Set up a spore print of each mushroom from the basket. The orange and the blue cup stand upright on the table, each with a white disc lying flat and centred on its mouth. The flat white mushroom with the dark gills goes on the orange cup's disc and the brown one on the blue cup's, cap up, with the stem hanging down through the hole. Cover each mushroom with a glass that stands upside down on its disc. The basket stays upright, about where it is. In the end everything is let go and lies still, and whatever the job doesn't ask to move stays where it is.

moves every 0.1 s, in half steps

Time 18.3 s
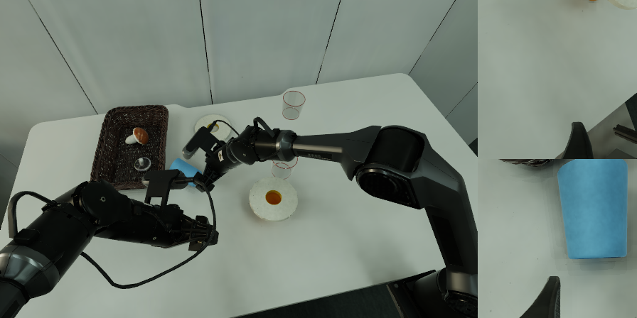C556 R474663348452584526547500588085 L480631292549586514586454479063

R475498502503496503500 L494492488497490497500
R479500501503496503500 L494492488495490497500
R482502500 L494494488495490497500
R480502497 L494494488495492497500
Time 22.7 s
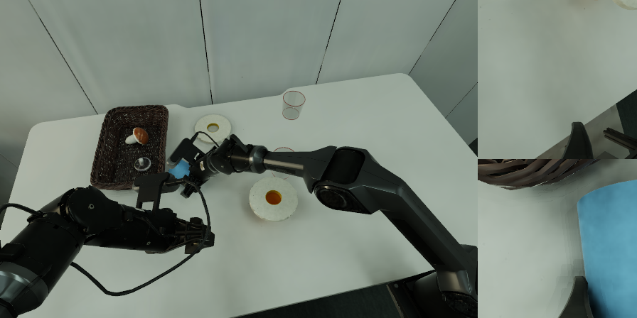C556 R461678352450582526545499589055 L478630290550585515587452487063

R507464514503502503490 L495470540499490494500
R513444532513502505490 L494458560498484491500
R519432552521502509490 L494454570496482489500
R525432569529502515490 L491456574496480489500
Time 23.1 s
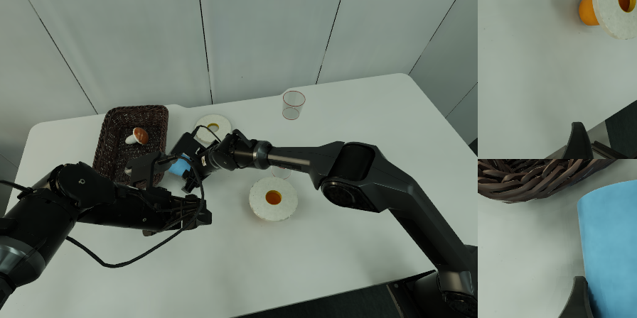C556 R463671354448580531544494589055 L477624299552583519585448495063

R528434581535502518490 L491458574496480489500
R530434581538498521490 L491462576496480489526
R532430575542496524490 L491466576494480488526
R531422563543490526490 L490470578494480488514
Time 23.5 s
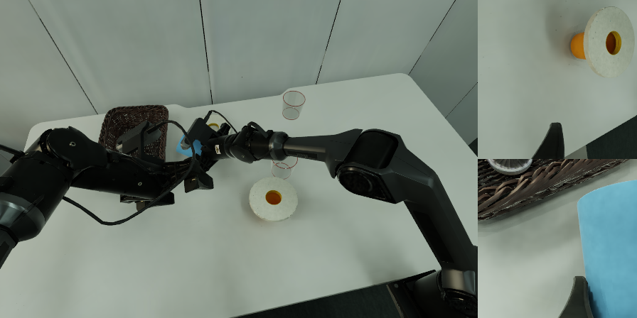C556 R468663366441567544544481588055 L475618311554581524582443506088

R531418550543484528490 L492472580494480488500
R530414530540480532490 L491478582497480487500
R530414511535476533490 L491482584497478487500
R530416486532470532490 L489486584497478487500
